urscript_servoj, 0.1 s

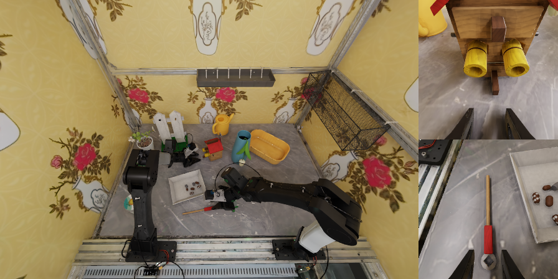R joints 51 97 51 -13 -32 -39, 171 44 61, -13 68 -73, 99 17 -2, 29. L joints -4 128 71 5 55 48, 459 132 17, 29 -85 -45, -95 -32 -1, 35. Camera -59 61 802, 64 0 -77, -1 -100 -1
servoj([0.8882, 1.6882, 0.8876, -0.2222, -0.5556, -0.6784]) # right
rq_move(171) # right
servoj([-0.0731, 2.2413, 1.2381, 0.0941, 0.9635, 0.8294]) # left
rq_move(153) # left

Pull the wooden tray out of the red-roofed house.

rq_move(170) # right
servoj([-0.0972, 2.2561, 1.2518, 0.1067, 0.9563, 0.8029]) # left
